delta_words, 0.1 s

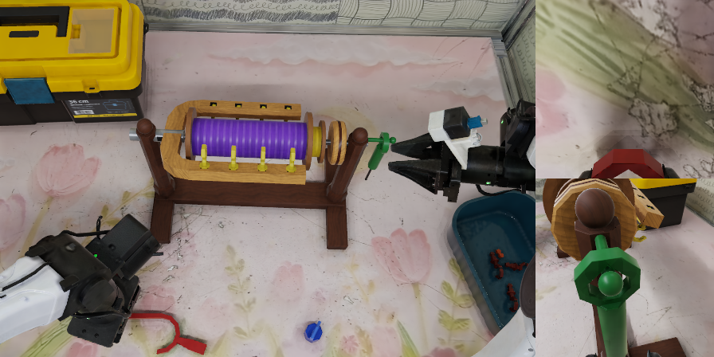R 227 672 360, -93 28 22, 24 2 97, 26. L -199 815 147, -2 100 -2, 29 3 96, 34. Camera 843, 4 90 43, 100 -4 0

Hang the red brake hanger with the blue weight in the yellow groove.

R right 18 up 11 near 30 tipaway 4 cw 4 tipright 2 open 1 L left 5 up 33 away 16 tipnear 2 cw 8 tipright 6 close 34
